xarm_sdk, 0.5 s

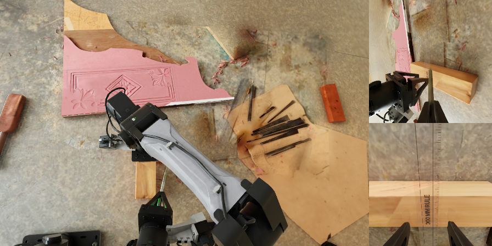R 262 2 86, 0 2 -100, 100 -1 0, 50. L 122 -40 179, 68 -19 -70, -72 0 -70, 7. Camera 152 -24 712, 28 -14 -95, -4 -99 14
right.set_servo_cartesian([261.6, 1.8, 85.9, 179.8, -1.1, 89.6])
right.set_gripper_position(459)
left.set_servo_cartesian([121.7, -39.6, 179.2, -135.3, -7.7, -97.9])
left.set_gripper_position(65)

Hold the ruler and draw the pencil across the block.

right.set_servo_cartesian([261.4, -0.4, 78.9, 180.2, 0.3, 90.1])
right.set_gripper_position(462)
left.set_servo_cartesian([122.0, -37.1, 178.7, -135.1, -7.2, -97.8])
left.set_gripper_position(0)
